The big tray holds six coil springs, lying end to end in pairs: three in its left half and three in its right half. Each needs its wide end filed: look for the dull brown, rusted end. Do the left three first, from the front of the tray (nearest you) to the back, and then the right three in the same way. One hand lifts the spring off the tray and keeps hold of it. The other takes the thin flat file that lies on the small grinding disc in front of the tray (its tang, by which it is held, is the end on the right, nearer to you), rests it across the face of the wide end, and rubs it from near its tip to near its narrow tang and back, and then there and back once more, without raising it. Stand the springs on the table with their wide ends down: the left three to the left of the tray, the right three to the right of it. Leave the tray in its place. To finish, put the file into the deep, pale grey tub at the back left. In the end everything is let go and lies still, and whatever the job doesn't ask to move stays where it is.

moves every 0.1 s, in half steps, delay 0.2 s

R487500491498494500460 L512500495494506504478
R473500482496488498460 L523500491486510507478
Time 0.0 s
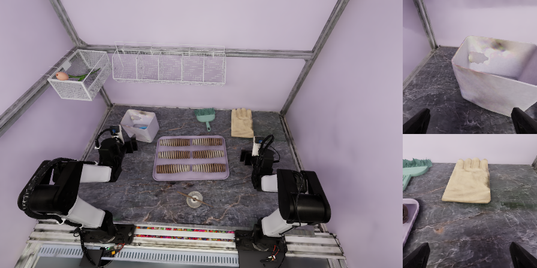C551 R565687377499542591600500500091 L407677388489529595599503510092

R441500458490472497460 L551496477471524518488
R412494437488458495472 L576486467462536526500
R384496409481444491481 L603484451446550537500
R369506388475434490494 L618496436435560546500
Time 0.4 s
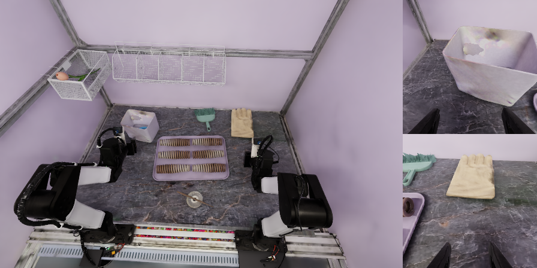C551 R561687374495545589600500506037 L411678386494537593600507504070

R365522366471428488500 L625520414423566555500
R371534354467428486500 L622536398418570559500
R378546343465428482500 L613546391418572563500
R386548337465428480500 L606546393420572563500
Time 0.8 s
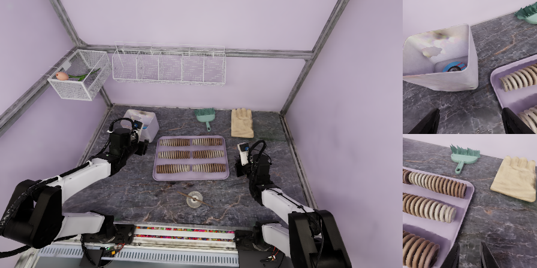C551 R541682359469549582593496537024 L433673379512558580593523470070

R397550332465426478500 L596552400422574565500
R409552327464428476500 L588550404426576565500
R426550338468432476500 L577542413430578563500
R441540353473438478500 L569534420430580561500
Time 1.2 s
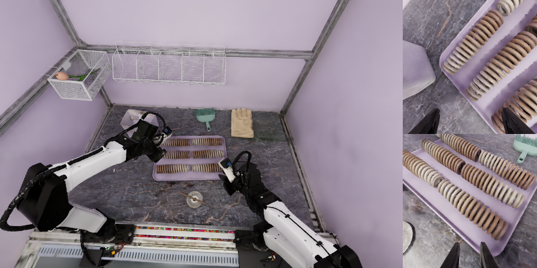C551 R521684336446560559571496570024 L455678367516586549565528429070

R465526394481456483500 L552526429435574554500
R477514425487468487500 L538520435441570550500
R488500463496484494500 L512512441450554539500
R493490484500492498500 L499504448460542533500
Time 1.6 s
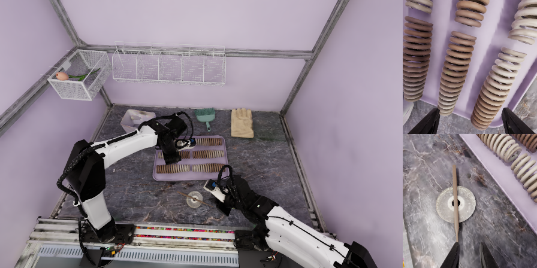C551 R511692314438573530545501589024 L471683360504598518526517405070

R498488498 L485500457471526522500
R496486502 L482496465479516515500
R496484504 L482496475485510511500
R496484504 L489496481488506507500
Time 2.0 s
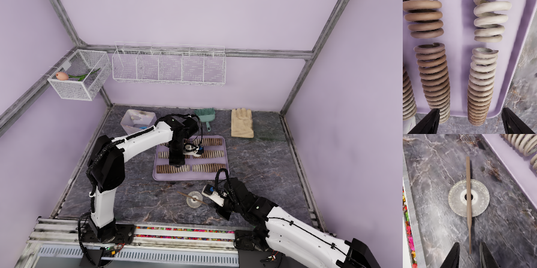C551 R510693310439575525540502591024 L474685356494600504506505400070

R496486502 L493496484490504505500
R498492502 L493498486490504505500
L493498488492502504500
L496500492494502502500
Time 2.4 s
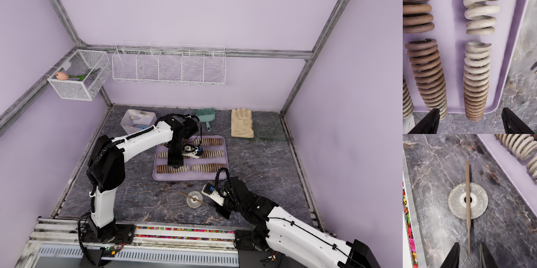C551 R510691310438574526540501591024 L473684354491600502503502400070

L496500494
hold
hold
hold
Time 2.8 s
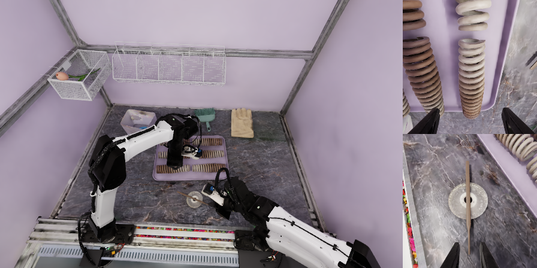C551 R510691310438574526540501592024 L472684353490599499502499400070

hold
R498506500 L502506502
R496514500 L502514500
R494530500500498500500 L502530500
R492544500500496502500 L502546500
R492562500 L500564498
R490562501 L500572500
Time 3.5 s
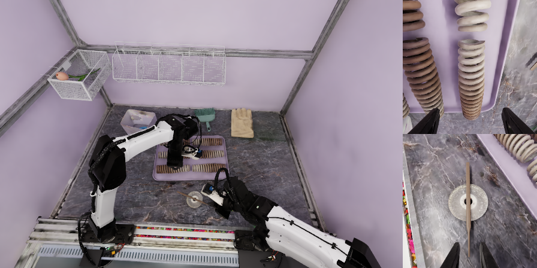C551 R509692311438574526539501592024 L472685352490599498502499400070

R484546505504496506500 L500572502
R482530507507498510500 L500568506
R482512507509498511500 L502554508
R486506505507498510500 L504546508
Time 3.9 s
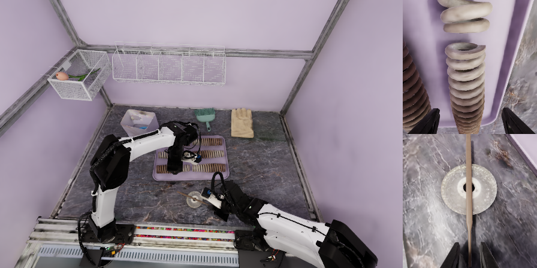C551 R510703310441578523539502592024 L471695351488599497502497400070

R492504500504498508500 L504532506
R496506498 L502526504
R500508494 L500518502
R501510492 L498516500
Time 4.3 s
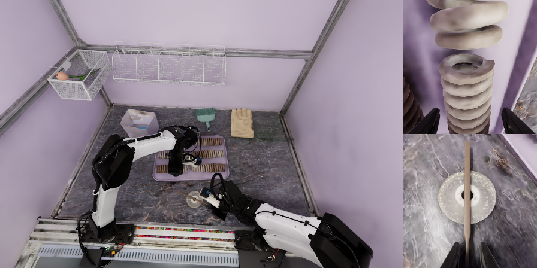C551 R507703312439575525538500592024 L471700352490599498502498400070

R503512490 L496514498
R503512490 L496514498
R503512490 L496512498
R500504494 L496512498
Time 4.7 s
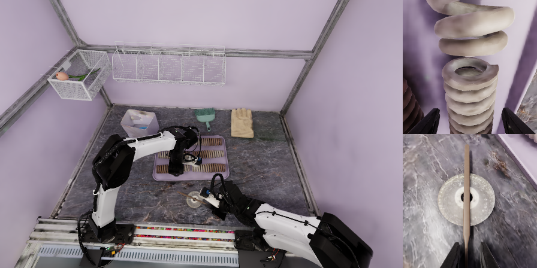C551 R507704312438574526538500592024 L472701352491600499502499400070

L496510498
L496508500
hold
hold
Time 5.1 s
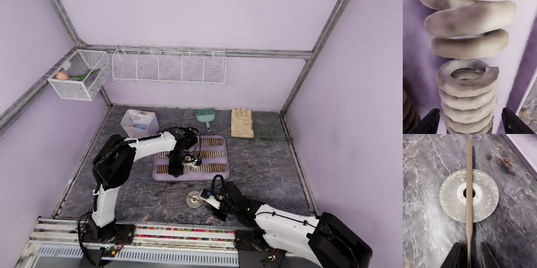C551 R508705311438574525537500593024 L471702352490600498502499400070

hold
hold
hold
R502502500500502500476 L498500500500500502460
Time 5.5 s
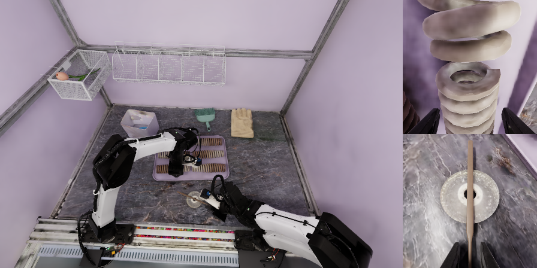C551 R507704311437574525537500593024 L472703352490600499502499400070

R502502500500502500476 L498500500500500502460
R502500500500502500491 L498498500500500502460
L498498498500498500460
L498498498500498500460
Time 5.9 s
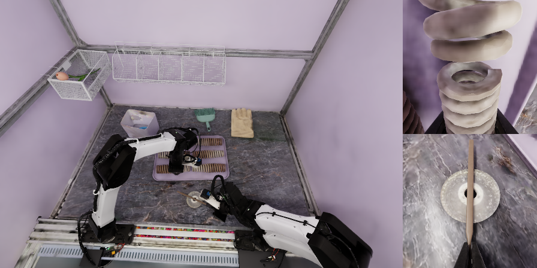C551 R507705311437574525537501593005 L472703352490600499502499400047

L498500500500498502460
L498490500
L498480500
L498456500
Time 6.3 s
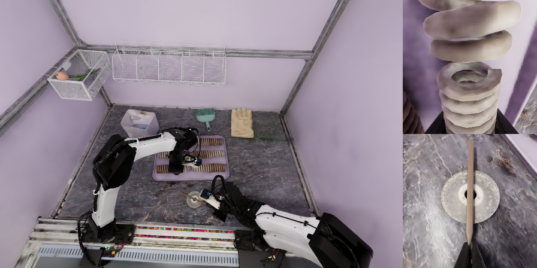C551 R507704311437573525538501593005 L472703352490600499502499400047

L498432500
L497410510510488497490
L497394520522476493490
L492394531539454484490
L487384545557436478490
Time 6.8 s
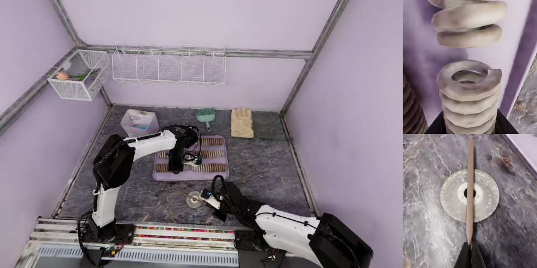C551 R508705311438574525538500593005 L471699352489599497503498400047

R498490500 L484386559572418467490
R498480500 L484394571580406461490
R496456504498502502496 L489402581581400453490
R495434512496506506496 L496398588585396445490
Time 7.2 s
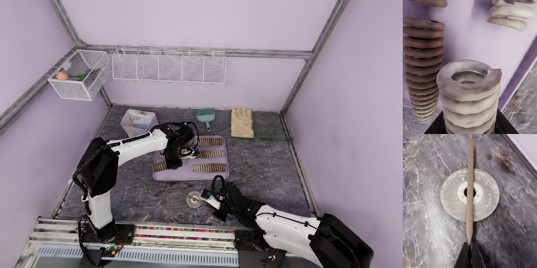C551 R508704310438574525538500593005 L469690354494599514530515406047

R490412529487518517496 L500390594586396434490
R490406539476530528496 L502378596590396426490
R492412557459546543496 L504370596589398418490
R486412567447556557496 L506364598591400412490
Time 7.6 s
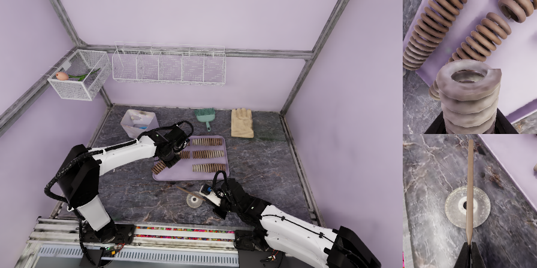C551 R507694313435571528542503591005 L465686361497592539571530436047

R483408581438560572496 L506362594590404404490
R478394592437562584496 L506360592592406400490
R477378606440560592496 L505356586591408392490
R477364612442556598496 L507350584593410386490
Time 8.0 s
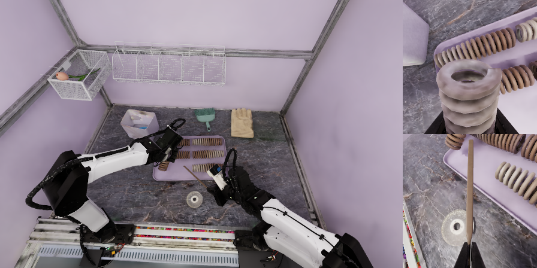C551 R508685324429563533564537568005 L463680369498578562597517481047

R483358617442550602496 L505348578595414380490
R489354619442546604496 L502346572594416376490
R489358617444536600496 L500348566596420372490
R489360615446528596496 L500350560596422368490
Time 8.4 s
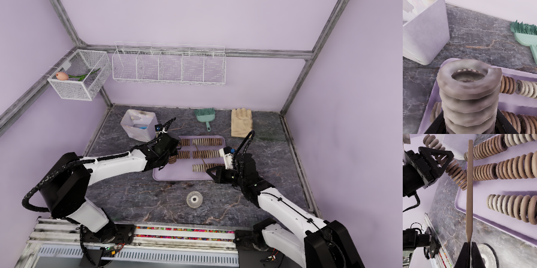C551 R507672340420543541555579525005 L461677377495560580596481520047

R472378602457514581496 L495364552596426364490
R462396591466504566496 L491380543592430364490
R448422565483492543496 L486390531588438370490
R445440550494488528496 L484390525584444376490
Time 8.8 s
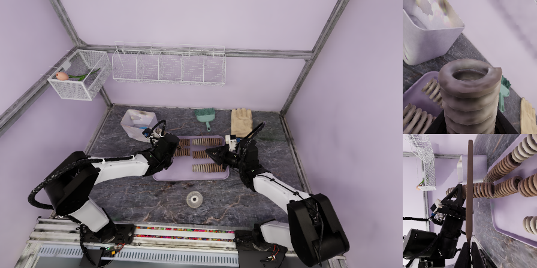C551 R505659357415522547519597489005 L460670383488537592565433535047

R451454523503486516496 L485388517575456393490
R463464510507488510496 L489390511566464410490
R480470505510492507496 L492396506554474431490
R489472509512496505496 L494408502543482447490
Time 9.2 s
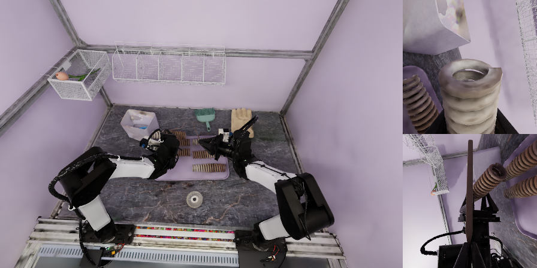C551 R498655364411515542507597479005 L458668386478521595526407527047

R493474510512496503496 L498416502536486460490
R495476510512496503496 L500420502532490466490
R495476510512496503496 L500422502530490468490
R495478510512498503496 L502424502530492470490
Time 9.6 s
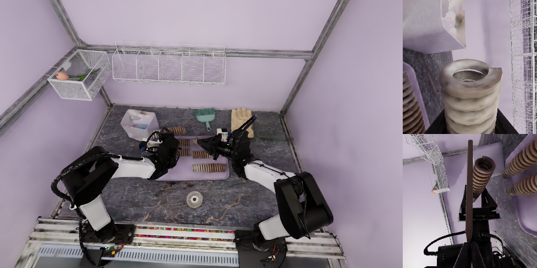C551 R497654364410515541506597478005 L457665387475516595513403520047

R497480508510498503496 L502428502528492472490
R498484506508498501496 L502434504524496474490
R498490504 L502442504521498479490
L504452504517500483490
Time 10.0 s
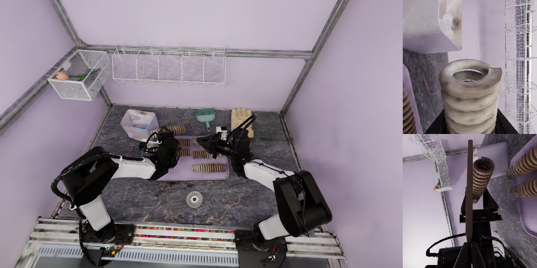C551 R496652365409512540505598481005 L456663386473513595507401515047

L504458504513500487490
R502506500 L504470504507502492490
R502504500 L504486502
R502504500
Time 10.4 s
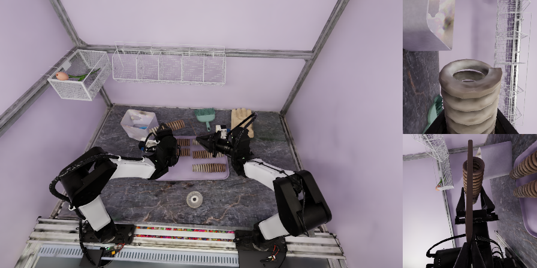C551 R496651365409511540504598483005 L456657387472508596499400508047

R502504500 L504510500
R502504500 L504512502
R502504500 L504512502
R502504500 L504512502
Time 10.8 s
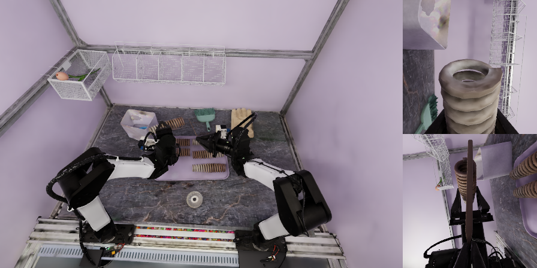C551 R496651365409511540505599484005 L456655387472506596497400506047

R502504500 L502512500
L502510500
L500510500
L500510500
L500506500
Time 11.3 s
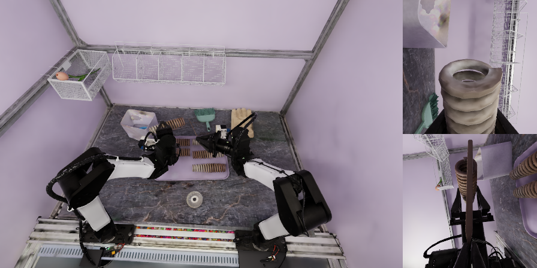C551 R496651365409511540505599484005 L457655387473507596498400506047

L500506500
L498506500
R500504498 L498504500
L500504500
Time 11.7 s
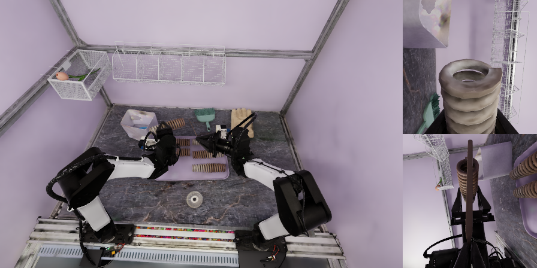C551 R496651365409511540505599484005 L457655387473507596498400507047

R490500501 L500504498
R480498505500496500496 L500504500
R476496505 L498504500
R470490504502494502496
R472484502504494502496
R476482503504496502496
R480482503504496502496
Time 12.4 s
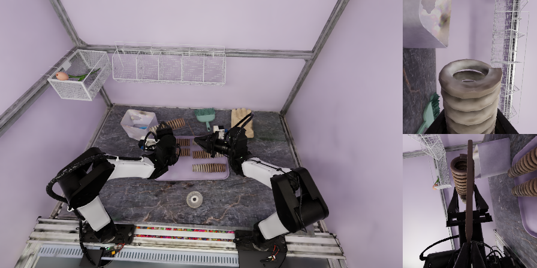C551 R493652365408512538506598482005 L457655387473507596498400507047

R484484501
R484486501 L500504498
R484488499
R484488501502498502496
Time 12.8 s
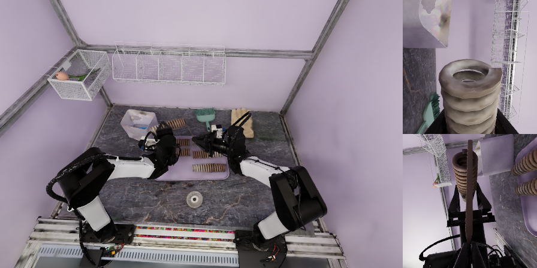C551 R491651365407512536506598483005 L457655387473507596498400507047

R486488501
R486488501504496502496
R484488501
R482486499
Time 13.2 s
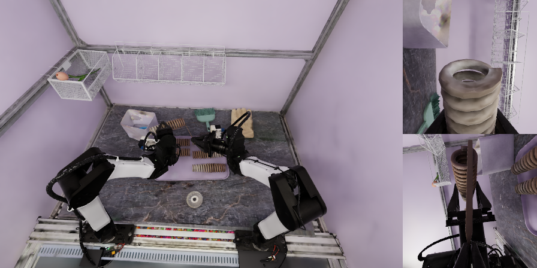C551 R490652365407512535506598483005 L457655387473507596498400507047

R482484497504496502496
R480482495504494502496
R500500500500500500496
hold
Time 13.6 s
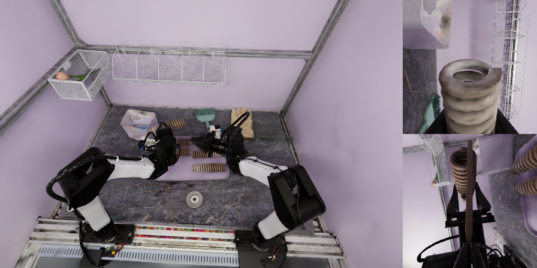C551 R490652365407512535506598483005 L457656387473507596499400507047

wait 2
R505498490
R513496481502502500496
R513492483
R509478487506502502496
R504470496508500503496
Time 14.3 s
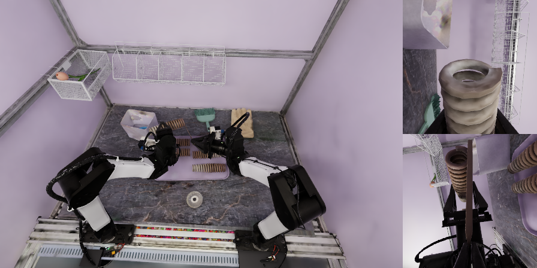C551 R490654364407514535507598481005 L457656387473508596499400507047

R500470496508500503496
R498474496508498503496
R496474496508498503496
R496474496508498503496
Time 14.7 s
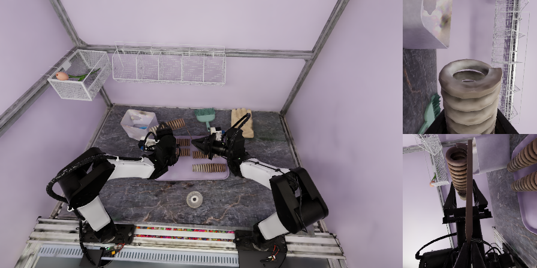C551 R491653363407513535507598481005 L457656387473508596499400507047

R494474494508498503496
R494474496508498503496
R494474496508498503496
R491476509506498504496
R487476519506498504496
R480478533506498504496
R477484544
R475488550
R475488552
R475486554506498504496
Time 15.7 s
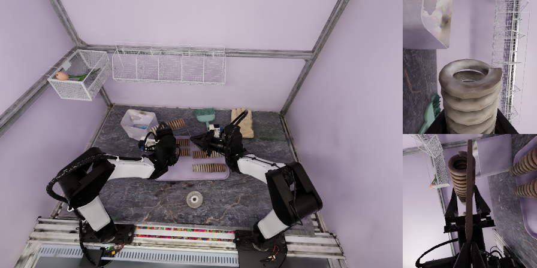C551 R489653368407513535507598481005 L457656387473508596499400508047

R475484554506498504496
R475486552506500504496
R477488550506498504496
R479490543506498504496
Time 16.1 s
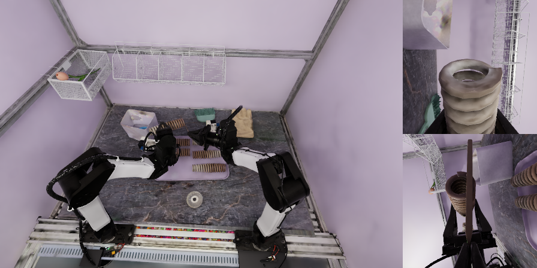C551 R485655376408514536507598481005 L456656387473508596499400508047

R480490539506498504496
R491484515
R500480492
R506474470
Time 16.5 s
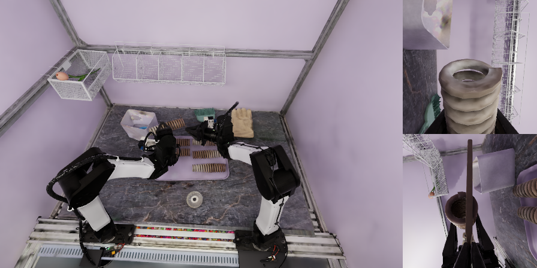C551 R483656383408514536507598481005 L456656387472508596499400507047

R511472455
R515462445506498504496
R514452441508498505496
R514452441508498505496
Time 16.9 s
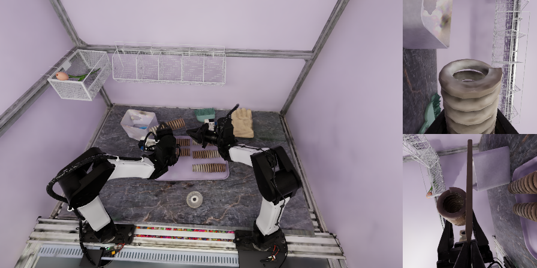C551 R484658379408515535508598480005 L457656387473508596499400508047

R514460439508498503496
R512466441508498503496
R510470443506496504496
R509474449506496504496
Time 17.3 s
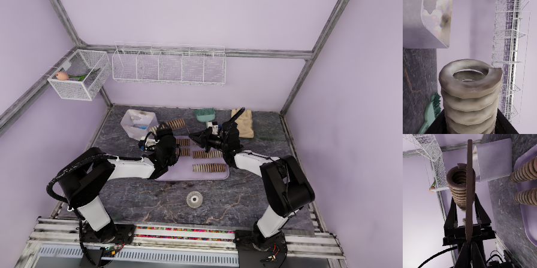C551 R488654371408513536507598481005 L457656387473508596499400508047

R507474453506496504496
R499480476506498504496
R490482501
R483488523504498502496
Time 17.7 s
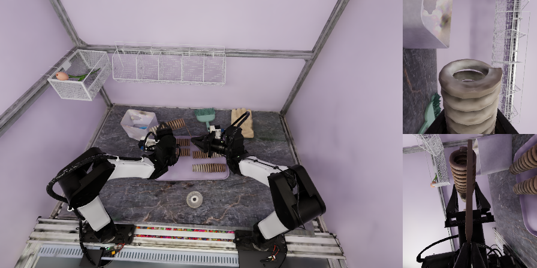C551 R490652364407513535507598482005 L457656387473508596499400508047

R476488538
R473488550
R473488552504498502496
R473490552
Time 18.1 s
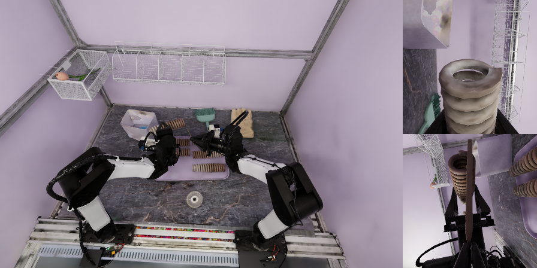C551 R489653368407513535507598482005 L457656387473508596499400507047

R473492554
R475494552
R477496550
R481496541
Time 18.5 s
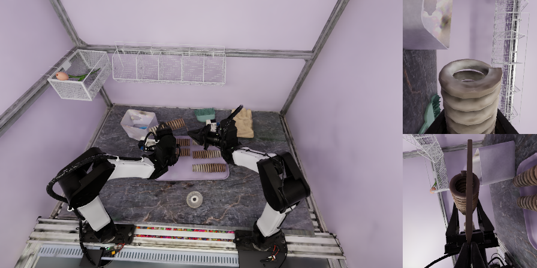C551 R485654376407513535507598482005 L456656387472507596499400507047

R482494537
R491490513
R498486492
R506484472
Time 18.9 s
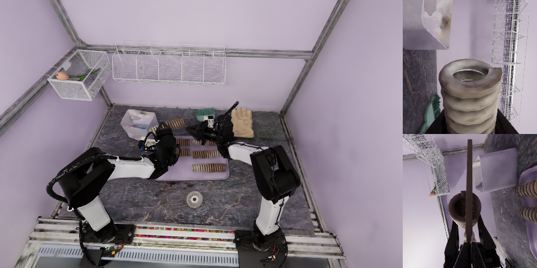C551 R483655383407513535507598483005 L456656387472507596499400507047

R511482455
R514472443
R514460441506498504496
R514458439508498503496
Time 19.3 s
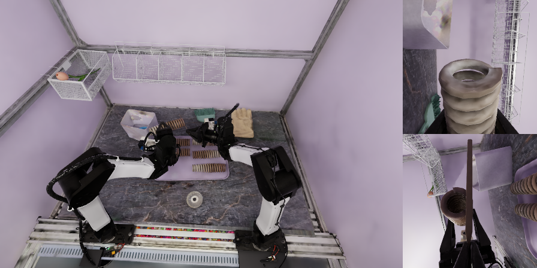C551 R484657380408514535508598480005 L457656387473508596499400507047

R512464441506498504496
R505472456506498504496
R502476462506498504496
R502478466504496504496
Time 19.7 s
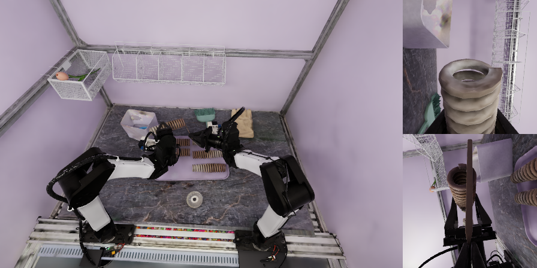C551 R487654371407513536507598481005 L457656387473508596499400508047

R502476466506496504496
R500470470506496504496
R498470470506496504496
R498474470506496504496
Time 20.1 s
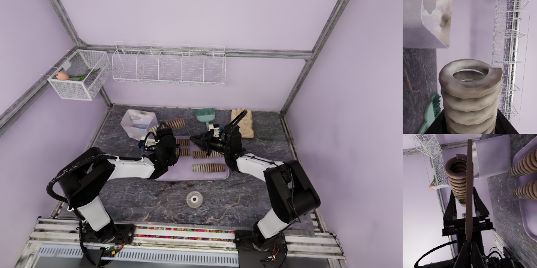C551 R489654368407513535507598481005 L457656387473508596499400507047

R500480468506496504496
R500482468504496502496
R497480476506496502496
R495476482506496504496
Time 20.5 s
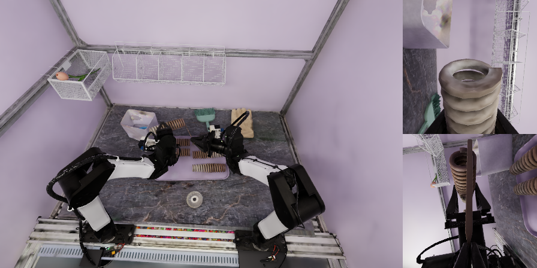C551 R490653365407513535507598482005 L457656387473508596499400507047

R493480486506496502496
R493484486
R493484486
R493482486
